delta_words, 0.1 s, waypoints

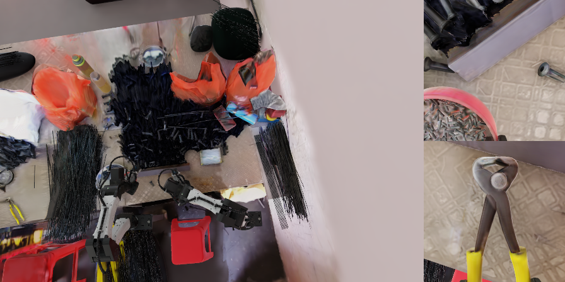R -174 1345 101, -25 95 21, 90 14 41, 44. L -422 1329 124, 12 96 25, 89 1 -46, 4. Camera 1419, 0 96 26, 100 0 0

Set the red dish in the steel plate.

R left 55 down 4 near 1 tipaway 2 cw 4 tipleft 1 close 44 L left 42 down 8 near 11 tipnear 1 ccw 6 close 4
